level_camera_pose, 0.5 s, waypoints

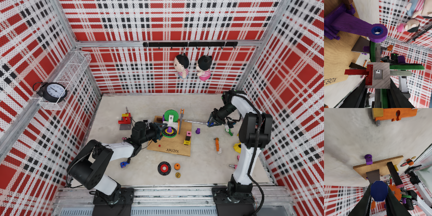R 295 750 496, -53 84 -14, -17 -26 -95, 26. L 15 716 449, 79 25 56, 7 -94 32, 40. Camera 880, 0 77 64, 100 0 0
R574687374447584486483474405026 L504679362579525556507406532040

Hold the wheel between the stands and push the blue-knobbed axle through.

R574687374446583486484473405000 L504675364581519556505404526000
